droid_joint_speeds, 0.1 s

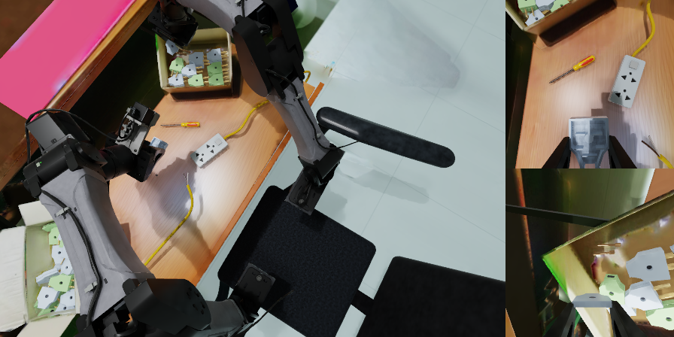R joints -13 132 123 -60 -5 71, 523 -305 96, 35 2 -94, -93 -11 -35, 35. L joints -20 112 98 -62 31 64, 368 -23 139, 1 -54 -84, -100 -3 1, 37. Camera 87 -2 698, 11 -17 -98, -86 -52 0

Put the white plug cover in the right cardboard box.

[0.03, 0.04, -0.07, 0.11, 0.10, -0.02, 0.73, 0.00, 0.00, 0.00, 0.00, 0.00, 0.00, 0.62]
